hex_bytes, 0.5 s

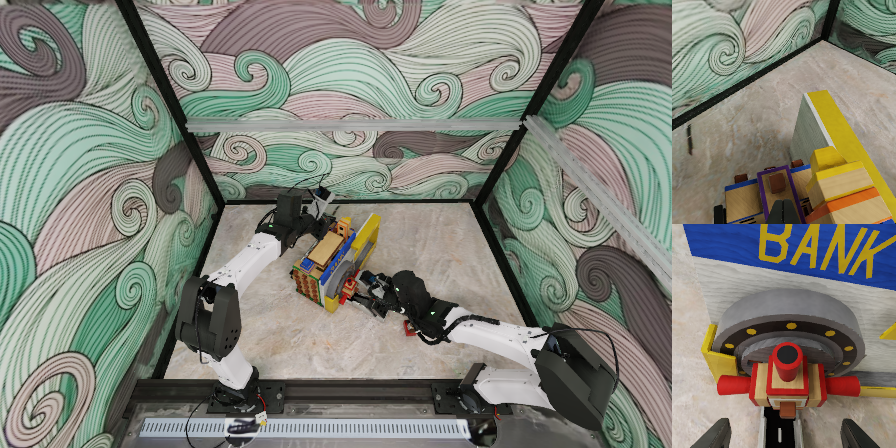R 75 743 373, -69 49 53, 51 -19 84, 63. L -18 637 562, 69 45 57, 67 -9 -74, 0. Camera 876, -1 76 65, 100 1 0

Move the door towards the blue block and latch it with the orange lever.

80E80C8F77F98087F7599800800800800800800FFF
